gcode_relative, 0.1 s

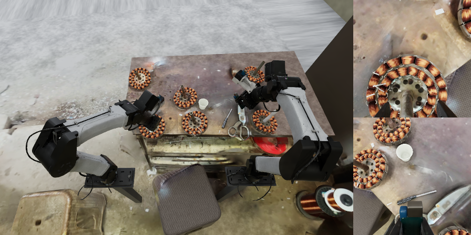R 281 -258 205, 41 39 -83, 69 -73 -1, 21. L 239 124 96, 38 -21 -90, -59 -80 -7, 52. Camera -198 22 862, 51 -1 -86, -1 -100 0

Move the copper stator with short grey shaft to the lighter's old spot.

T1 G91 G1 X0.0 Y0.0 Z0.0 A0.0 B0.0 C0.0 S0.0
T2 G91 G1 X0.0 Y0.0 Z0.0 A0.1 B0.0 C0.2 S52.5
